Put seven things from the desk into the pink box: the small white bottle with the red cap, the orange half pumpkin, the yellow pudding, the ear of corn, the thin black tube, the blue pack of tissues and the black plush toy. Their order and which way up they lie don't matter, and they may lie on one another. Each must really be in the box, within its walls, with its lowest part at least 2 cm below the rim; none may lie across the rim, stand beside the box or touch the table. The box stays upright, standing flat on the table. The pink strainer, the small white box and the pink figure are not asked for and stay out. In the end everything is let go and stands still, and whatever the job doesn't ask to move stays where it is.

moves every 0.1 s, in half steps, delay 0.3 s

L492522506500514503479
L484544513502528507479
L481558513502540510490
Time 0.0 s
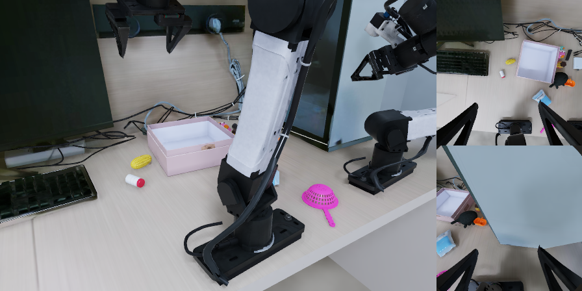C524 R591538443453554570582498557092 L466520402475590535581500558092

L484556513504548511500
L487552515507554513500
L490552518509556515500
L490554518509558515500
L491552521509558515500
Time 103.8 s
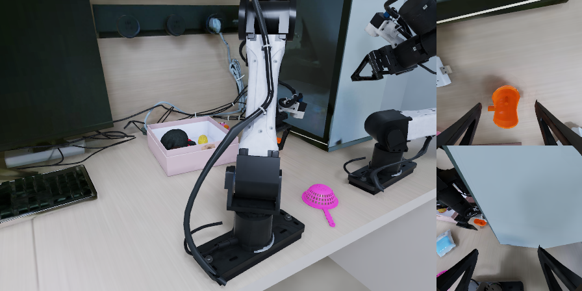C524 R591538443453554570582498557092 L540590451519598507534500406081

L498510512
L498512512
L498510509
L496508507
L496508507
L496508507
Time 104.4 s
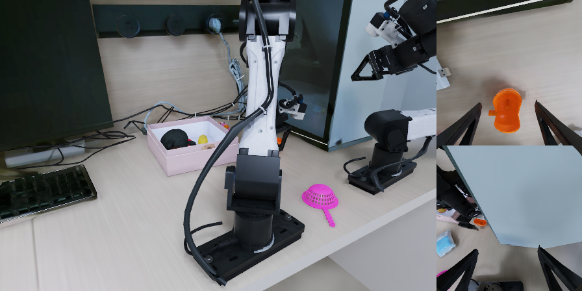C524 R591538443453554570582498557092 L541591452519598506534499406081

L496508507
L496508507
L498508506
L498510506
L496508502
L497506503
L497506503
L497506503
L497506503
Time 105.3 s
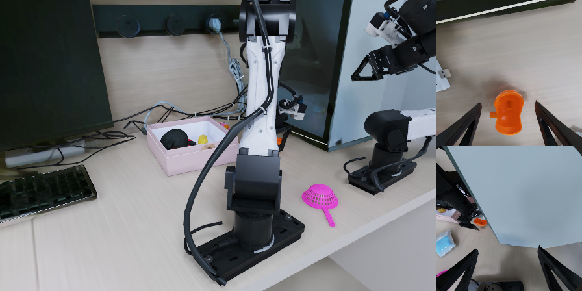C524 R591538443453554570582498557092 L541591453519598506534499406081

L496506505
L496506505
L496504502
L496502502
L496502502
L496502502
L496502502
L496502502500500503460
L496502502500500503460
L496502502499500502460
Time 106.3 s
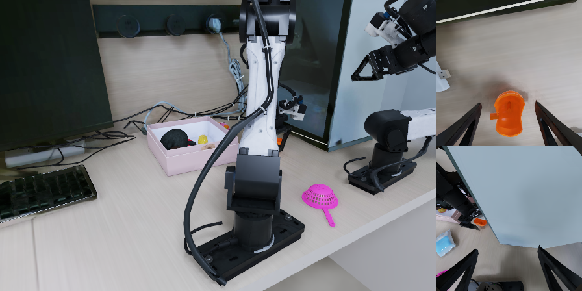C524 R591538443453554570582498557092 L541592453519598506534499406081

L496502502499500502460
L497502500499500502460
L497502500499500502461
L497502500499500502461
L497502500500500503461
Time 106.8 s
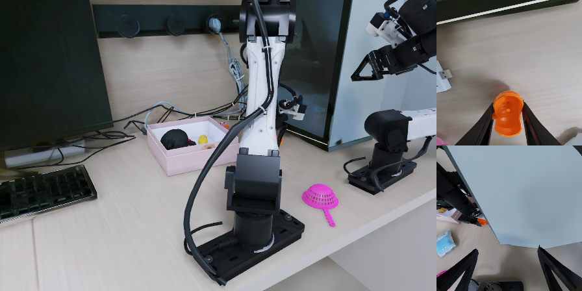C524 R591538443453554570582498557092 L541592453519598506534500406040

L497502500
L496504499
L497504497
L497504497
L497504497
L497504497
L497502497
L497504497
L497502497
L497502497
hold
L500502497
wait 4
L501472508
L504442521
L504416527504486498490
L503408525507470498490
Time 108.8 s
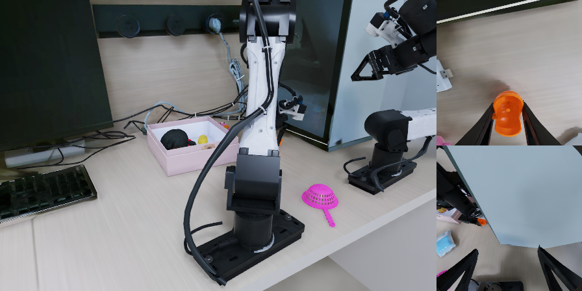C524 R591538443453554570582498557092 L541591453518598506534499406040

L488412508504458498490
L478402505508450499490
L458400501513446500490
L442398499516444500490
L424414492514442499490
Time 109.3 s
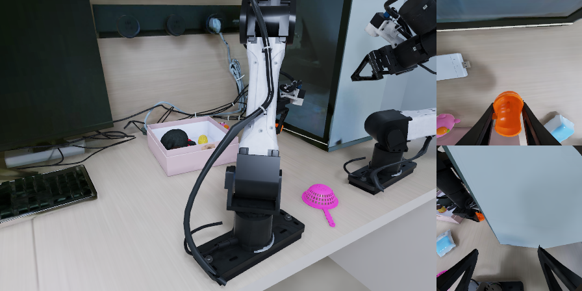C524 R591538443453554570582498557092 L540580454516599503546495411040

L413432483510442500490
L412452469504444501490
L412464462502444501490
L412468459503444500490
L413468458504444501490
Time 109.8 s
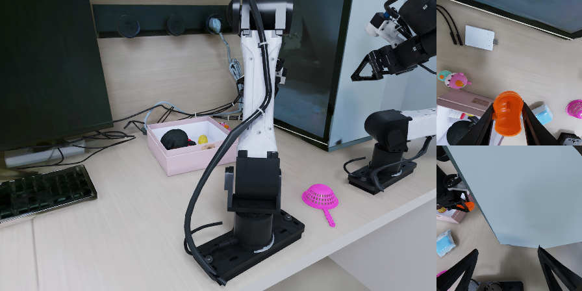C524 R591538443453554570582498557092 L529567453513598513573499432040

L414466460504446501490
L415468462504446501490
L412474462504446501490
L412480459503446503490
L421504464503446503490
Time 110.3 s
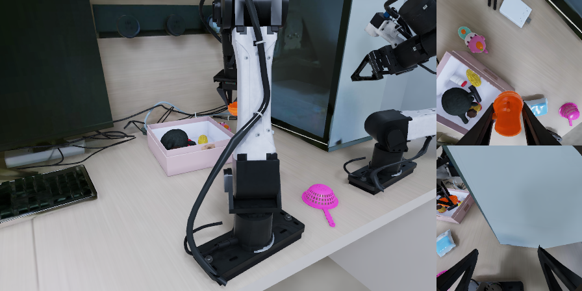C524 R591538443453554570582498557092 L513563447508598516592498461040

L429526470503446503490
L451550475503446503490
L466562478502446501490
L482566480502444501490
L486562486502446501490
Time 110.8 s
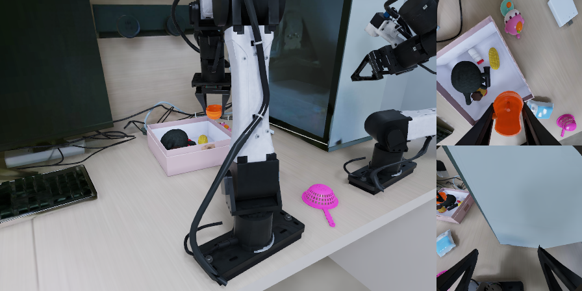C524 R591538443453554570582498557092 L498565443502598518600499494040

L489546486500458503490
L492544491499472502490
L494544495496484502490
L497548495496492502490
L498544493496496502490
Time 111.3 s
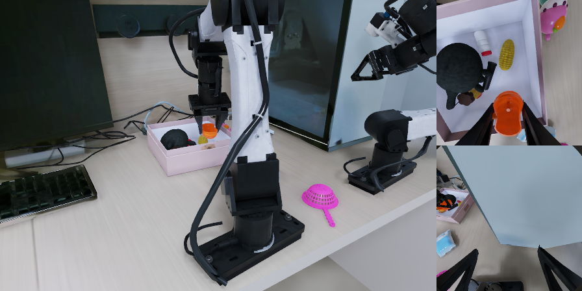C524 R591538443453554570582498557092 L494578442497598520597499523040

L498536493
L498530493
L498528493
L499528492
L499528492
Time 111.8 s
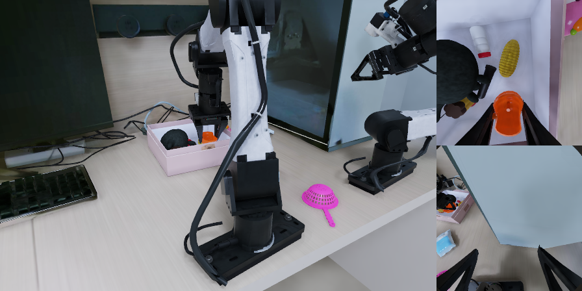C524 R591538443453554570582498557092 L494584444496598520596499528040

L499528492
L498522490
L497516487
L497512487
L497510487
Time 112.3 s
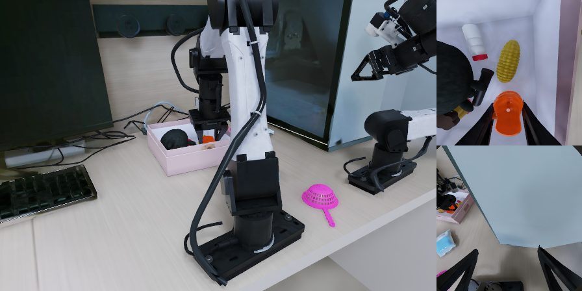C524 R591538443453554570582498557092 L494588445496598519596499528040

L496510489
L497510487
L497510487
L498510490
L498508490
L498508490
L498508490
L498508490
L498508490
L498508490
L498504493
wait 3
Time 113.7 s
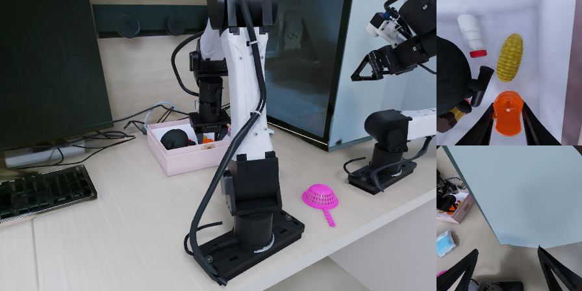C524 R591538443453554570582498557092 L494589443495598518596500528040

L500498500500500500517
L499498502500500500517
L499496502500500500515
hold
hold
hold
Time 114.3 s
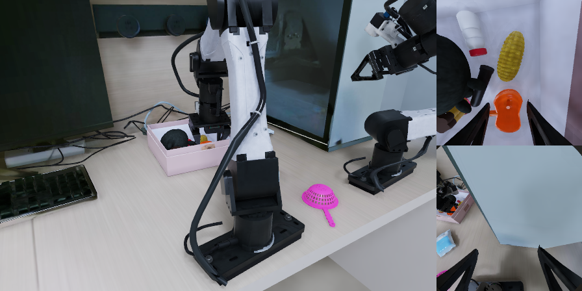C524 R591538443453554570582498557092 L494590443495598518596500528055

L499496502
L499496502
L499496502
L499496504
L499496504
L499496504
L499496504
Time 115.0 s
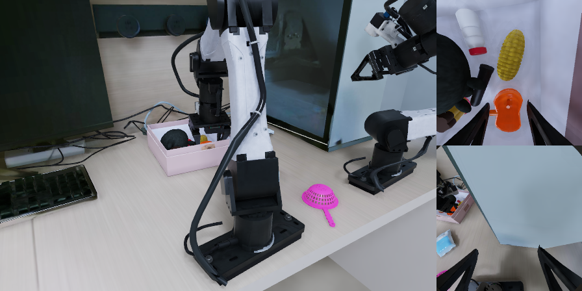C524 R591538443453554570582498557092 L494590443495598517596500528056

L499496504
L498496506
L499496504
L499496504
L499496504
L498496506
L499496504
L499496504
L499496504
L499496504
L499496504
L499496504
L499496504
L499498504
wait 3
L497472510502500501508
L493446518502500501508
L492416519504488501500
L494400513504476501500
L502392501506462502500
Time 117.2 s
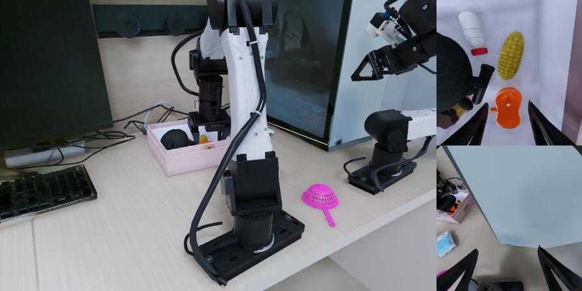C524 R591538443453554570582498557092 L494588443495599516596500528061

L510384498510452503500
L532412480512448504500
L546446463512446504500
L541474459507456501500
L541502443500454500500
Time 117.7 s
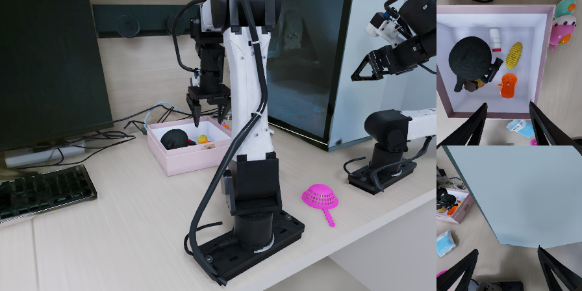C524 R591538443453554570582498557092 L495570443492599512590501544063

L544520433500452500500
L541522438499456502500
L541518440502454501500
L542518439502450501500
L537518445502456501500
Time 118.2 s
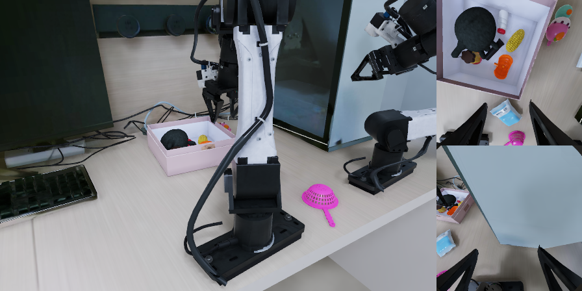C524 R591538443453554570582498557092 L505566435488598513576501565063

L540518442503454503500
L543522435502452501500
L537520439502456501500
L535522441502454501500
L534524443500454503500
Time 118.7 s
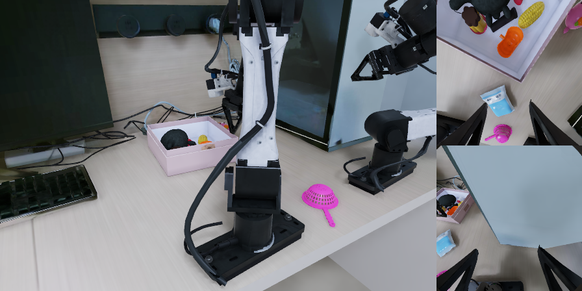C524 R591538443453554570582498557092 L515569426485598510558501581063

L534524443500458503500
L519516458500466503500
L509518464500470503500
L507522467500474503500
L508526465500478503500
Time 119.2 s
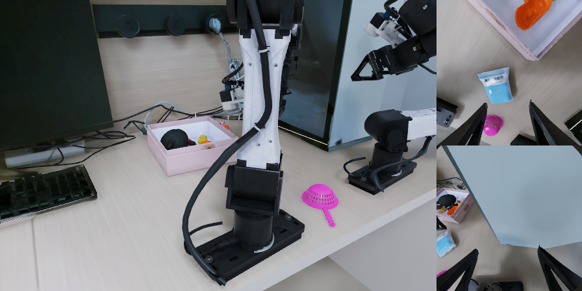C524 R591538443453554570582498557092 L525573417483598507539500592063

L505524468500482503500
L503520474500484503500
L502518476500486503500
L503518477500488503500
L502518476500488503500
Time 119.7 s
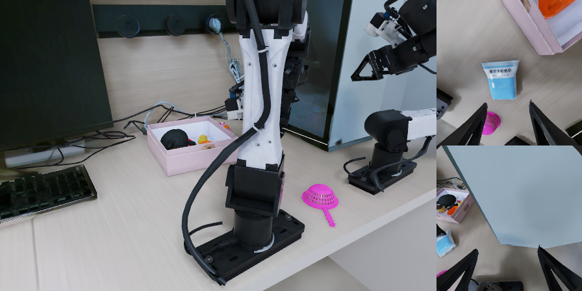C524 R591538443453554570582498557092 L528576413482598504526501596063

L501518477499488502500
L495514481499492502500
L495512483499494502500
L494510485
L494510485
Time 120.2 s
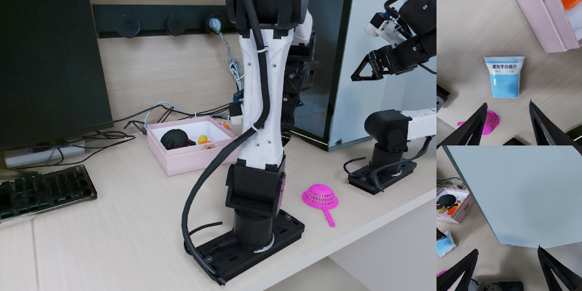C524 R591538443453554570582498557092 L529578411482598503520501598063

L494510485
L494510485
L494510485
L494510485
L496506489
L498502493
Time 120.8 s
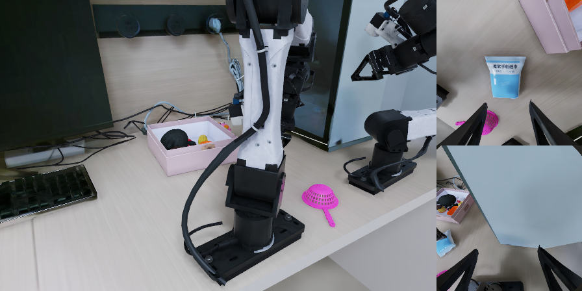C524 R591538443453554570582498557092 L529579410482598503518501598063

hold
hold
hold
hold
L497504500502500501529
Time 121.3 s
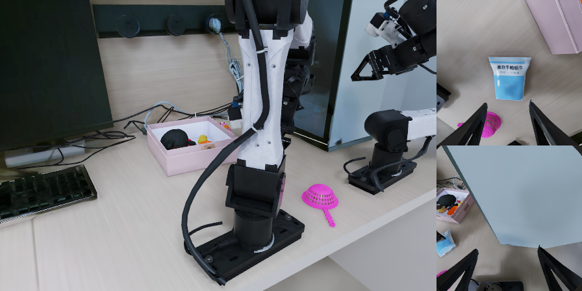C524 R591538443453554570582498557092 L529580409481598502518502598063

L496510499502500501529
L494516498499502502513
L493520496
L490530497
L487536497
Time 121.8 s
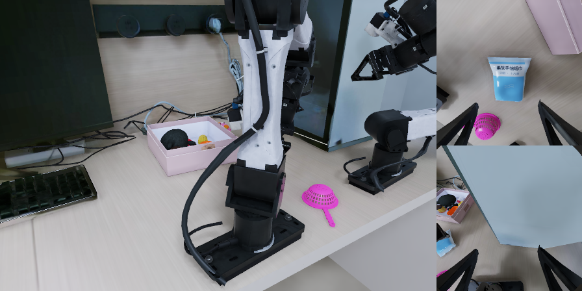C524 R591538443453554570582498557092 L529581409481598503518501598091

L487530494
L485528496495502503500
L486530499495502503500
L486532499493502502500
L485530496492504504500
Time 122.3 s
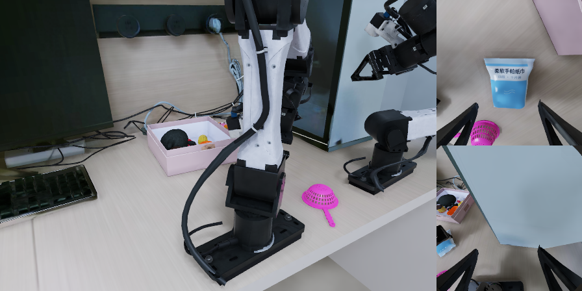C524 R591538443453554570582498557092 L528585409482598505518498598091

L485528496492504504500
L487528497492504504500
L487528497492502504500
L488524496492502504500
L488518496492502504500
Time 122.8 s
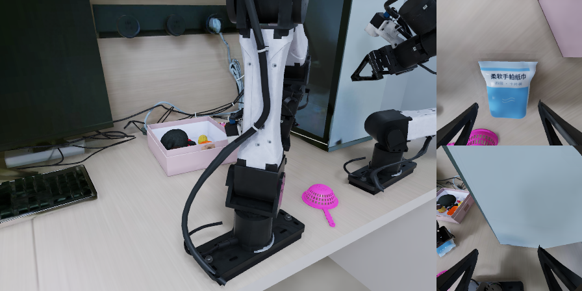C524 R591538443453554570582498557092 L528589409482598506518497598091

L488514496493502502500
L490512497493502502500
L491512495493502502500
L491512495493502502500
L491512495493502502500
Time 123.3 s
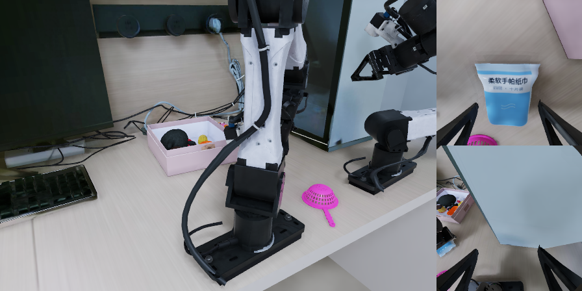C524 R591538443453554570582498557092 L527591409482598505518498598091

L491512495493502502500
L491510495493502502500
L491510495493502502500
L494508498493502502500
L495508496
L496508499
L496504499
L496504499
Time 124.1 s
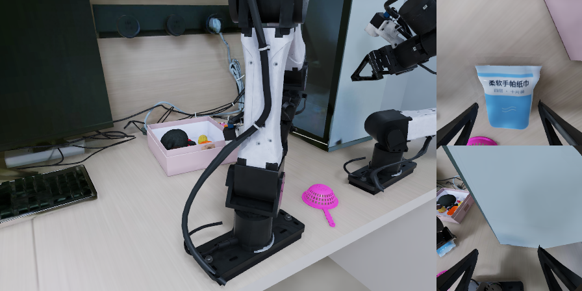C524 R591538443453554570582498557092 L526592409481598504519499598091

L496504499
L497504500
L496504499
L496504499
L496504499
L496504499
L496504499
L497504500
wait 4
